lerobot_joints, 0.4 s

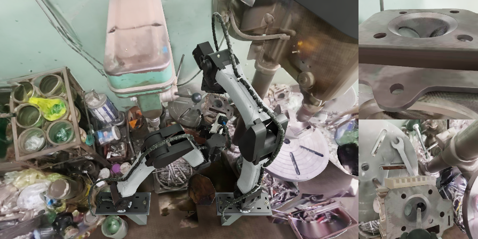R joints 25 102 111 -81 25 34, 373 -145 210, 43 -26 -86, -28 -95 15, 19. L joints -64 130 60 65 -62 15, 340 -131 50, 100 -4 -4, -5 -94 -33, 88. Camera -184 -11 817, 56 3 -83, 1 -100 -3
{"right_j1.pos": 24.5, "right_j2.pos": 102.0, "right_j3.pos": 111.0, "right_j4.pos": -80.8, "right_j5.pos": 24.6, "right_j6.pos": 34.5, "right_grip.pos": 20, "left_j1.pos": -64.4, "left_j2.pos": 129.9, "left_j3.pos": 59.5, "left_j4.pos": 65.4, "left_j5.pos": -62.4, "left_j6.pos": 15.0, "left_grip.pos": 94}

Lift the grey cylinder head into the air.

{"right_j1.pos": 24.4, "right_j2.pos": 101.2, "right_j3.pos": 108.5, "right_j4.pos": -79.7, "right_j5.pos": 24.5, "right_j6.pos": 34.3, "right_grip.pos": 0, "left_j1.pos": -64.4, "left_j2.pos": 129.9, "left_j3.pos": 59.5, "left_j4.pos": 65.4, "left_j5.pos": -62.5, "left_j6.pos": 15.0, "left_grip.pos": 50}
